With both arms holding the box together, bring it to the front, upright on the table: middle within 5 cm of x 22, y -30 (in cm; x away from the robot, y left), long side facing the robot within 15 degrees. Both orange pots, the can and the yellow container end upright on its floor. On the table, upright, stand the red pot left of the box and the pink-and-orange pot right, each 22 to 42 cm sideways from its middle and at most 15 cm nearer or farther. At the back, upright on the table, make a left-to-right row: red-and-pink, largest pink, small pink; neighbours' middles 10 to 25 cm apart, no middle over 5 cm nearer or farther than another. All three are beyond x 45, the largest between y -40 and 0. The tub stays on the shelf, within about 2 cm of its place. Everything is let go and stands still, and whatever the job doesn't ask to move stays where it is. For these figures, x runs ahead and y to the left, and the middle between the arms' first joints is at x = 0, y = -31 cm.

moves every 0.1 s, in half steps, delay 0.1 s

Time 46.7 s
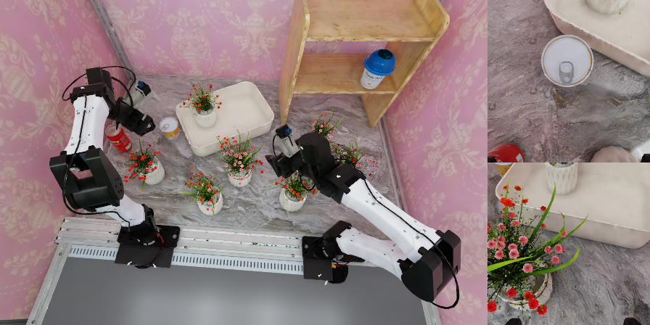C561 R522677356448556565575495566063 L417684391523591536580504441090

R443562450499480493500 L514518513487538499500
R462554466497488492500 L516514503490532498500
R485542485497498492500 L515518504491528496500
R502530494496502494500 L517520505493524497500
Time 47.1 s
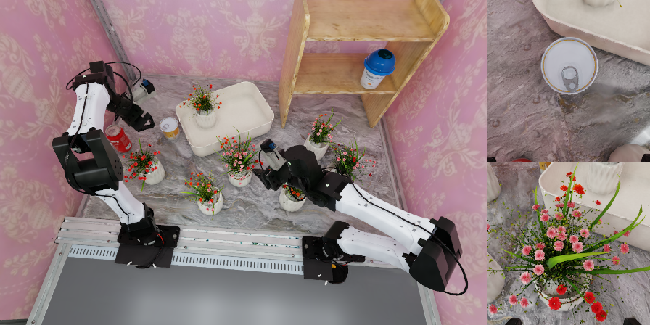C561 R512682348439554558566494575063 L416687396525593528571502429090

R509528495494504493500 L517522512493522495500
R509532493493502491500 L518522508492520494500
R510534491491502490500 L517516505493518495500
R510536491491502490500 L517512501493516495500
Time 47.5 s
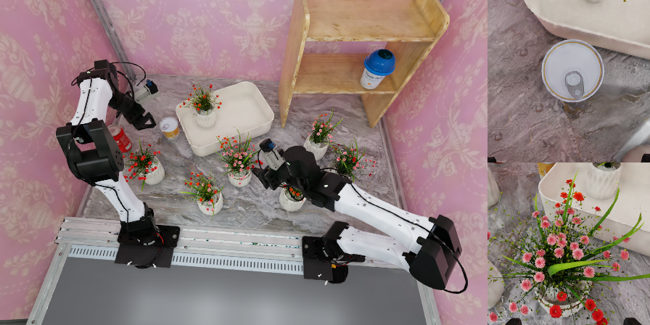C561 R511681349439553559567493574063 L415691400526593524564501424090

R511536490491500490500 L519508497493514495500
R511536490491500490500 L517508496493512495500
R511536490491500490500 L515510496493512495500
R511536490491500490500 L515512496493512495500
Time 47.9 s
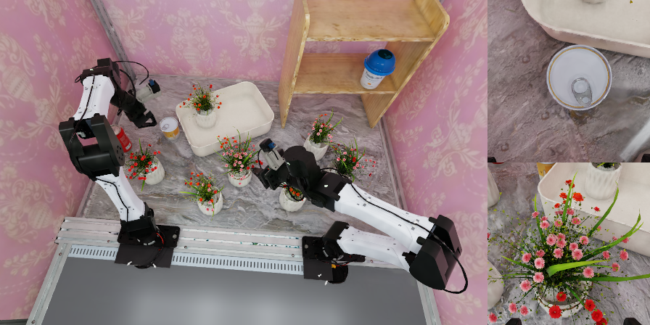C561 R511681349439552559567493574063 L416693402527594522561502420090

R511536490491500490500 L515508491494510493500
R508532491493500491500 L514504487494508493500
R508524492492500492500 L516500483494506493500
R505518493494500493500 L515498485494504493500
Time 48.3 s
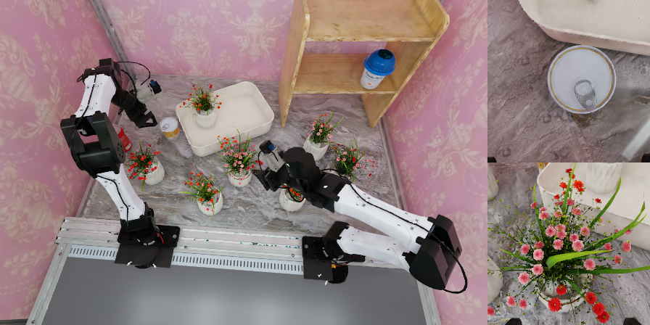C561 R512684348440554559567493574063 L416694403527594521558501419090

R504514495496500494500 L515498485494504493500
R504514495495500496500 L515498485494504493500
R504512495 L516500483494504493500
R504512495 L516500483494504493500
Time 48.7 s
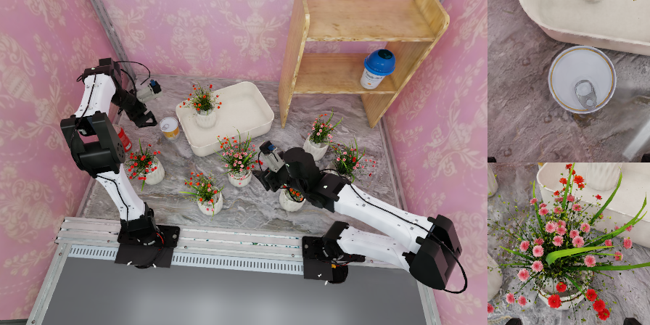C561 R512684348440555558567493574063 L416694404527594521558502419090

R504512495 L516500483494504493500
R503512497 L516500483494504493500
R503512497 L516500483494504493500
R502512496 L516500483494504493500
R502510496 L513500484494504493500
R502510496 L510500487496502494500
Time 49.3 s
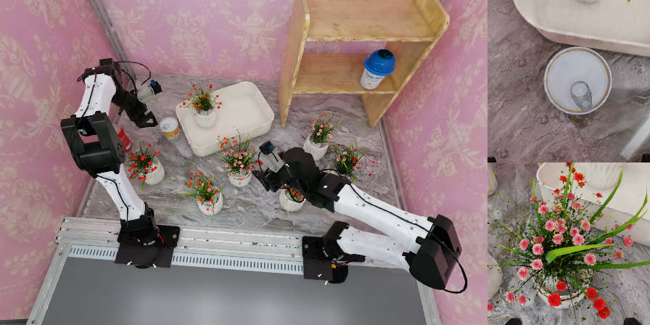C561 R512685348441556558567493574063 L417694403528594520557500418090

R502510496 L506500492
R502510496 L504500495
R502510496 L502500494
R502508496 L502500494
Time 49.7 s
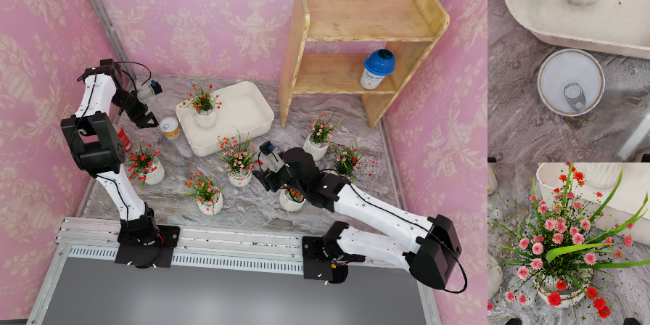C561 R512685348441556558567494574063 L417694402530594519557498418090

R501506498 L502500494
L502500496
L502500496
L500500496
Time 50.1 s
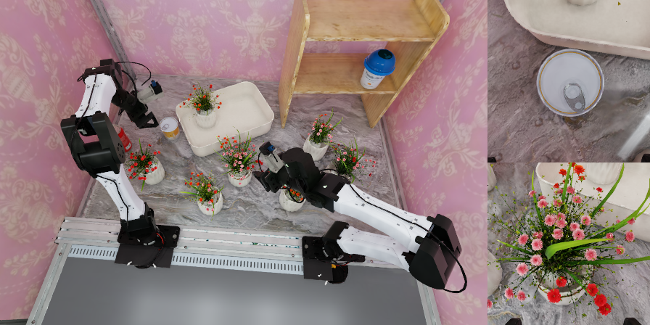C561 R512686348441557557567494574063 L418694402530593519557498418090

L500500496
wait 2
R480516515 L512526503
R459530530 L524550510
R451534538 L529564514
R442524545507498505500 L531570524500500500500
R439504550512500512500 L525570533
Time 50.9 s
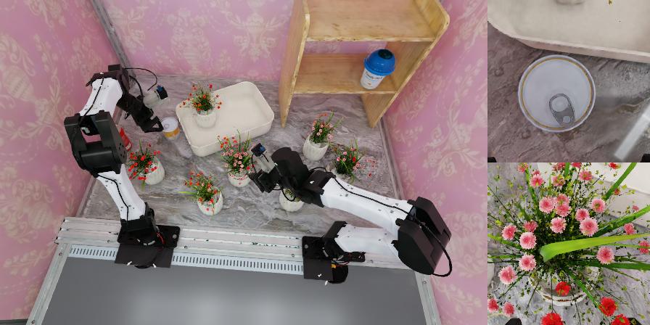C561 R508695350445563554566494575063 L422700401531594516555496416090

R437500551512500512500 L523570532
R450482541514500513500 L514552523
R452468540515500515500 L508542521503496503500
R455464539515500515500 L507536520503494503500
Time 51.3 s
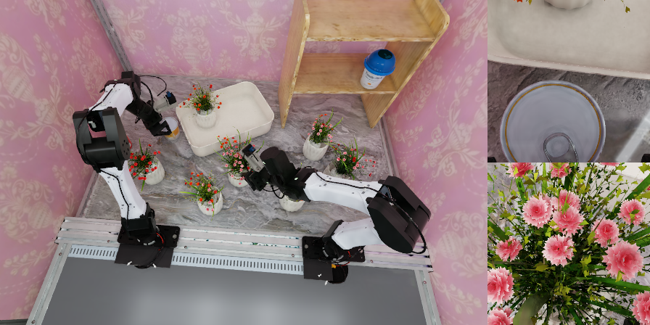C561 R503702355445564553565494575063 L426709404532593515554495416090

R456472538514500513500 L508538517
R462480534510500511500 L506542511
R466478529510500511500 L502538510
R468474528510500511500 L501532509
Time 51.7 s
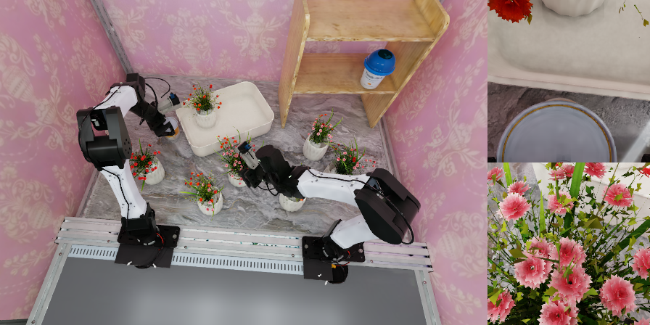C561 R499704358444562554565494575063 L429713406532593517554496416090

R469472526510500511500 L499530508
R471474527509500508500 L501530507
R472476525509500508500 L500532504
R475476522508500508500 L498530504
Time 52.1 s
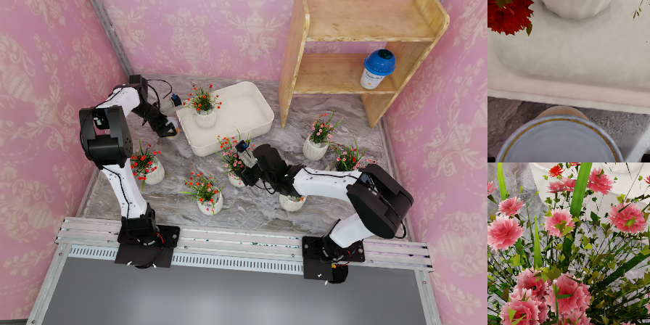C561 R497704360443562555565494575063 L430715407533593517554497416090

R480476517508500508500 L495524502
R482472516508500508500 L493520501
R483472514508500508500 L492516499
R483472514508500508500 L492518499
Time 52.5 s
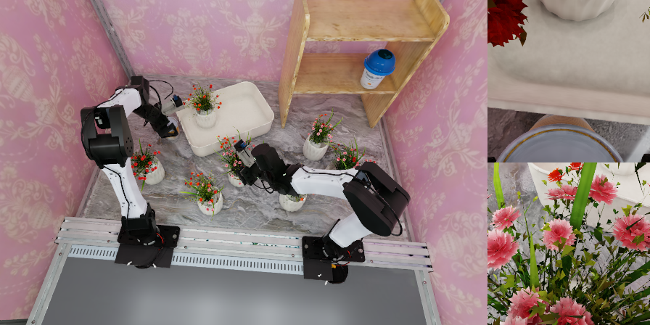C561 R495705361443561555565494575063 L430716408533593518554497416090

R483474514508500508500 L492518499
R483474514508500508500 L492518499
R485474515508500508500 L493516497
R486474513508500508500 L493516497498498506500
R486474513508500508500 L493518497
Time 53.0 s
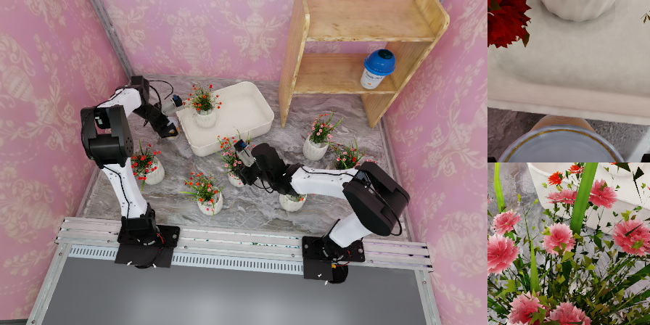C561 R495705361443561555565494575063 L430716408533593518554497416090

R486474513508500508500 L493518497498498506500
R486476513507500505500 L493516497498496506500
R486476512507500505500 L492516499498496506500
R486476512507500505500 L492516499
R486478512507500505500 L492514499
R486478512507500505500 L492516499
R488478512507500505500 L492514499
R488478512507500505500 L492514499
R488478512507500505500 L492516499
R488478512507500505500 L492514499
R488478512507500505500 L492514499
R489480510507500505500 L492516499498498506500
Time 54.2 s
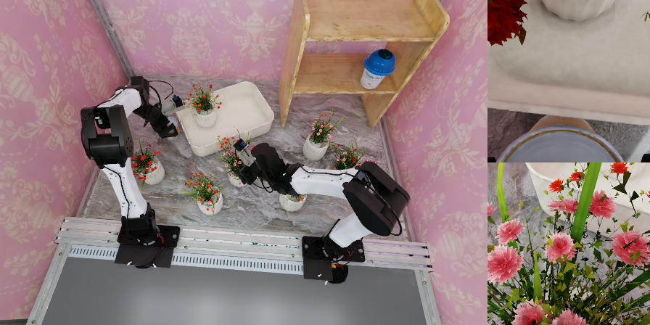C561 R495704361442560555565494575063 L430717408533593518554497416090

R492486508505500504500 L492514499498498506500
R496492505 L492514499498498506500
R497496503 L492514499498496506500
R497496503 L492516499498496506500
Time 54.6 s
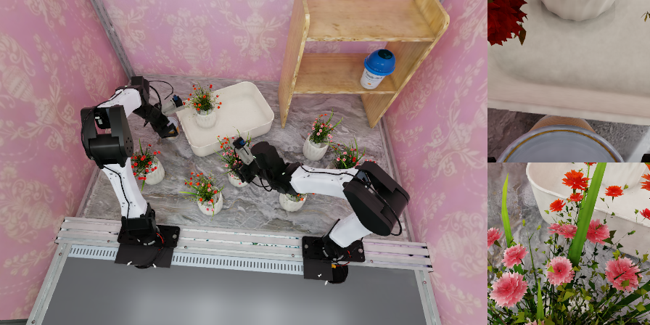C561 R493702362441558556566494575063 L430717408533593518554497416090

R497496503 L492516499498496506500
R497496503502500501460 L492514499498498506460
R499496502502500501460 L493514497498498506460
R499496502502500501460 L493514497496498505460
R500498504500500500476 L493516495496496505460
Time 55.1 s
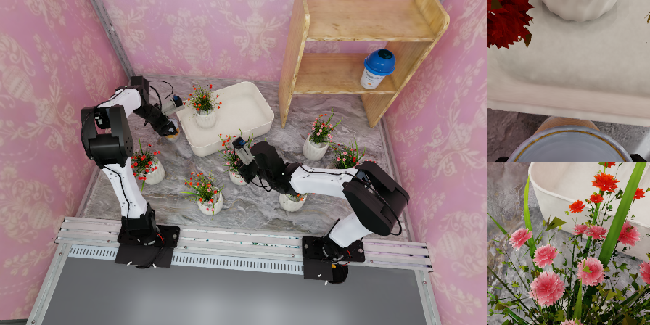C561 R493702362441558556565494575024 L430717408533593518554497416073

R500498504500500500481 L493514495496496505460
R501498503500500500481 L493516495496498505490
R500498504500500500481 L493516495496498505490
R501462503 L485468494496498505490
R502426501 L478420491496496505490
R503390499 L472374490498496504490
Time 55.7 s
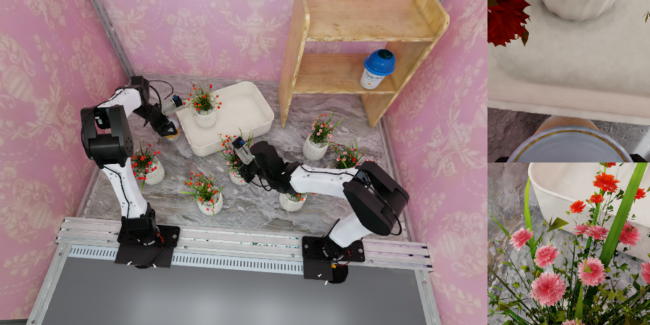C561 R493701362442559555565494576020 L430716407533593516554496416073

R501360498507500505490 L472344494505496504490
R498344504509502508490 L484352487505480504490
R501350507508502508490 L501368477503464503490
R508380527505508504490 L520406474498452504490
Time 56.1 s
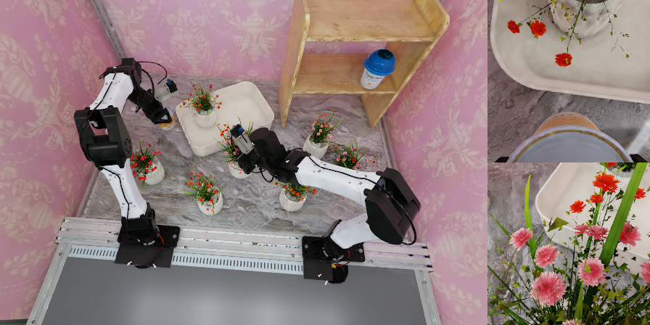C561 R492684363442559556565494575020 L428697409531593518557497418073

R513404545504512502490 L526434481498448504490
R514430548502512501490 L522456494503454503490
R517456568502516501490 L516470498505452504490
R514472578501518503490 L514476504507448505490
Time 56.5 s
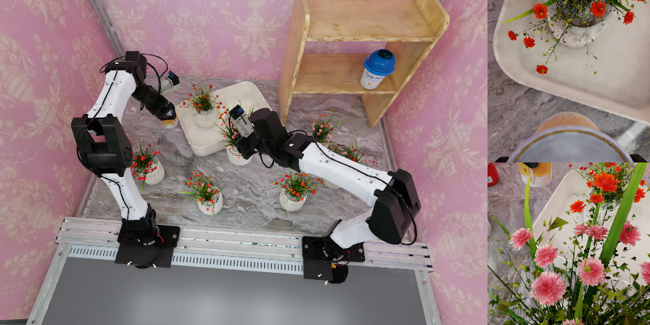C561 R492671369444559558568493573020 L434690405528594519571493430073

R512476575503516503490 L511472509510452507490
R509468580506516507490 L516468513513452506490
R507458586509516510490 L515466515515450504490
R505452580510514511490 L511470516515452504490
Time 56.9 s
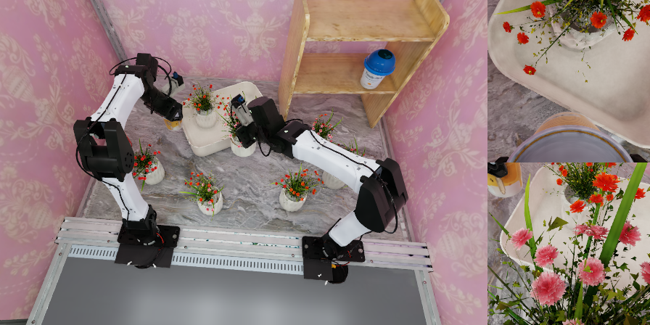C561 R494674380450562560574493567020 L439690403522595521583493445073

R505452585510514511490 L513470514515450504490
R503454589509514510490 L514468517517448507490
R502454581509512510490 L510468517517452505490
R505456585509512510490 L511466516517450505490
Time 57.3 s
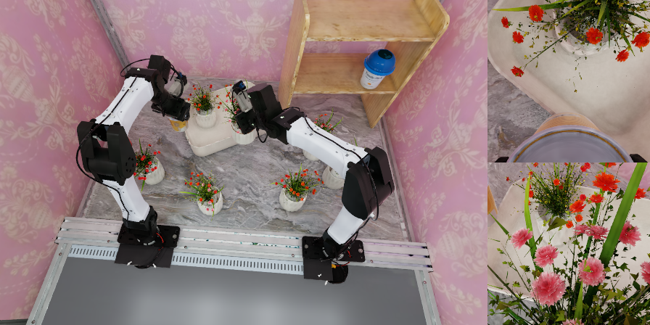C561 R495673393455562564578493562020 L445691403515596523592494462073

R508460584509512508490 L511466516517446505490
R506458577509510508490 L508466517517450505490
R507458581509510508490 L513466516517450505490
R508458584508510508490 L509466519519446506490
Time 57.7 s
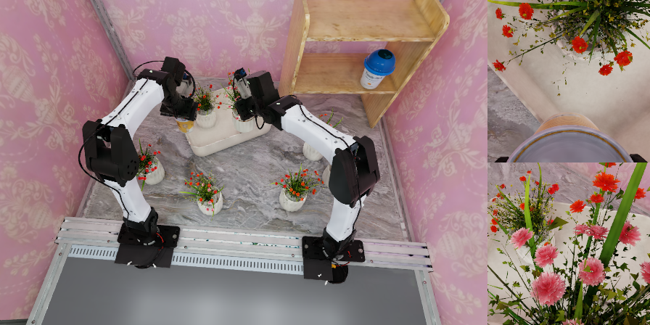C561 R495672405459561567582493557020 L450691402510596525598496479073

R508458577508510508490 L507466520519450506490
R508460582508510508490 L510466522517448505490
R510464583508510508490 L510470522517446505490
R509462576508508508490 L508474523515450506490
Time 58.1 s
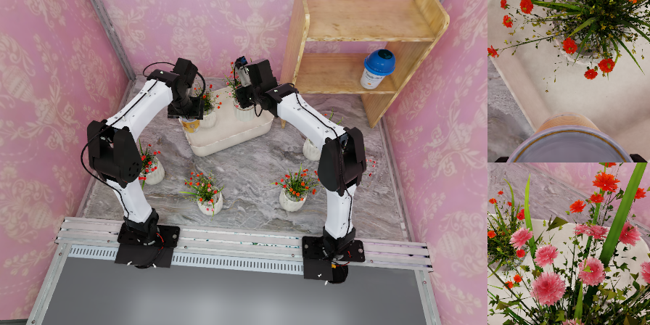C561 R496671417462561570585493552020 L455689402503596528600497498073

R512466579508508508490 L509480519512448507490
R513468582506508507490 L507482518512444507490
R510466574506506507490 L504480517514450508490
R511490566506506507490 L508488512513446510490
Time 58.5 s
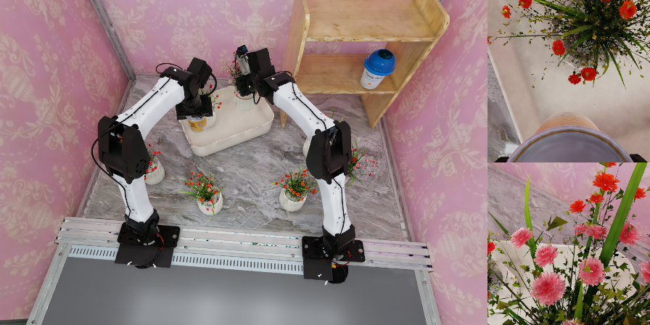C561 R496671431465560572587493548020 L460689403497596527598498517073

R511516555504506506490 L510494511513440510490
R507512540504504506490 L504494515513450510490
R504520530506502507490 L498518514513456510490
R502518520509500508490 L490540513513460510490
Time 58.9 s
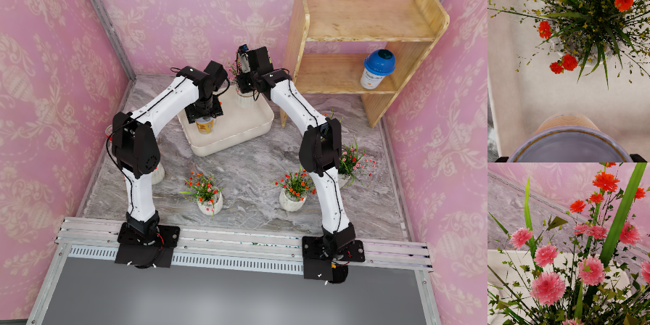C561 R498677438468562572589493546020 L465691403491596526594499535073

R501502518513500510490 L487538514515466511490
R501504518515500511490 L485558515513476510490
R501490522519500512490 L486560518515484511490
R499486523520500513490 L483560523516488509490
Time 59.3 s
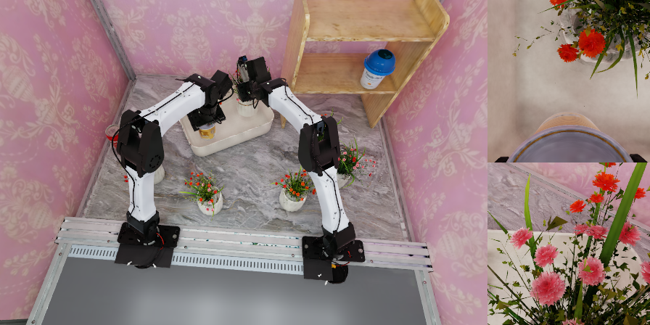C561 R498691437469566569588493546020 L466700401487596523588501547073

R499468522520500513490 L486534529518490508490
R501462524520500513490 L489526530518492508490
R501462524520500513490 L487520529518492508490
R501466522519500512490 L484524526518492510490
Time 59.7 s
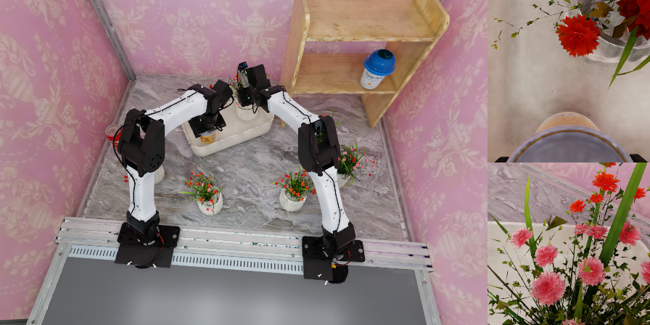C561 R498696438469564570589493546020 L466709401487596523587500549073

R501470518515500511490 L482526521515494511490
R501468518515500511490 L482520521515494511490
R500468520515500511490 L484514522515494511490
R501470518513500510490 L483510523515494511490
